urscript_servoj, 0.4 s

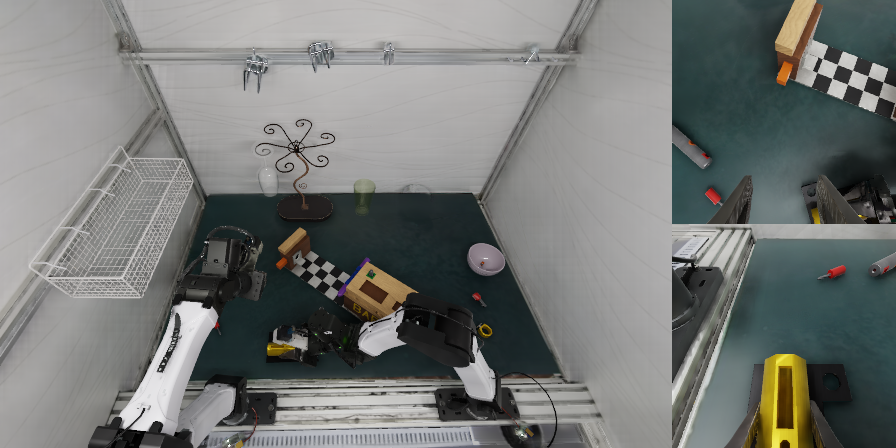R joints 70 122 57 34 -18 -12, 140 194 24, 1 86 -50, 100 1 2, 32. L joints -5 58 56 -53 5 7, 262 261 192, 55 -15 -82, -26 -96 0, 45. Camera -135 66 887, 64 -2 -76, -2 -100 1
servoj([1.2185, 2.1366, 0.9884, 0.5945, -0.3115, -0.2153]) # right
rq_move(168) # right
servoj([-0.0948, 1.0090, 0.9689, -0.9200, 0.0927, 0.1271]) # left
rq_move(134) # left

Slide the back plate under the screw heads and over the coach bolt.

servoj([1.2162, 2.0037, 1.0145, 0.4289, -0.3112, -0.2149]) # right
rq_move(255) # right
rq_move(133) # left
